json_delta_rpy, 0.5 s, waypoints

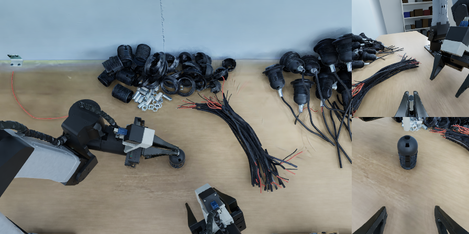R 103 -64 34, 73 39 -56, 47 -88 1, 67. L 199 2 106, -17 -98 -7, -98 17 -8, 8. Camera 54 -5 687, 35 0 -93, 0 -100 0

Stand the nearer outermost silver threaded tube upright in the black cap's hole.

{"right": {"position": {"x": 0.3, "y": -0.5, "z": -0.4}, "rotation": {"roll": 0.2, "pitch": -0.3, "yaw": 0.2}}, "left": {"position": {"x": 0.2, "y": 0.1, "z": -7.2}, "rotation": {"roll": 1.0, "pitch": 0.6, "yaw": 0.2}, "grip": 0.03}}
